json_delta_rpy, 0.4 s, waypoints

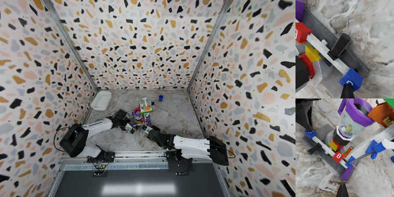R 183 -67 138, 75 42 -51, 65 -62 44, 0. L 245 96 54, 24 -45 -86, -66 57 -49, 0. Camera -138 -48 898, 64 -2 -77, -1 -100 1

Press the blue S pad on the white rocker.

{"right": {"position": {"x": 9.0, "y": 5.1, "z": -5.8}, "rotation": {"roll": 0.1, "pitch": 0.0, "yaw": 0.3}}, "left": {"position": {"x": 0.1, "y": -2.0, "z": 16.5}, "rotation": {"roll": 0.0, "pitch": -0.5, "yaw": -0.4}}}
